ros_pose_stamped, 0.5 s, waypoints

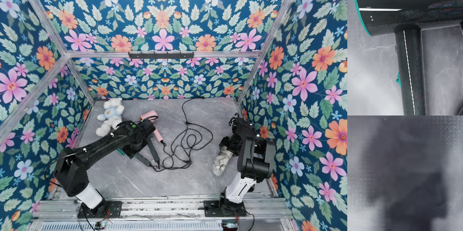R 286 -375 38, -6 8 -99, -59 -81 -3, 71. L 261 152 124, 19 23 -96, 76 -65 -1, 72. Camera -109 -48 883, 62 -1 -78, -1 -100 1
right_pose: {position: {x: 0.2859, y: -0.3749, z: 0.0378}, orientation: {x: -0.950, y: 0.309, z: 0.041, w: 0.029}}
right_gripper: {position: 0.0714}
left_pose: {position: {x: 0.2613, y: 0.1518, z: 0.1238}, orientation: {x: -0.899, y: -0.412, z: -0.134, w: 0.067}}
left_gripper: {position: 0.0723}

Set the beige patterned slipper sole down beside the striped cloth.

right_pose: {position: {x: 0.2831, y: -0.3778, z: 0.0135}, orientation: {x: -0.953, y: 0.297, z: 0.057, w: 0.018}}
right_gripper: {position: 0.0651}
left_pose: {position: {x: 0.2619, y: 0.1575, z: 0.1276}, orientation: {x: -0.895, y: -0.421, z: -0.128, w: 0.066}}
